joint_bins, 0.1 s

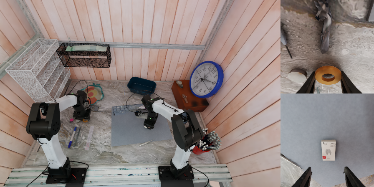R joints 25 103 69 -58 0 -40, 283 -175 55, -2 -2 -100, 91 -42 -1, 58. L joints -2 113 74 -52 0 -1, 345 292 16, -2 0 -100, -1 -100 0, 43. Camera -105 -59 853, 64 -5 -77, -3 -100 4

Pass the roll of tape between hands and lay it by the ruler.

128 128 128 128 128 128 162 128 128 128 128 128 128 108
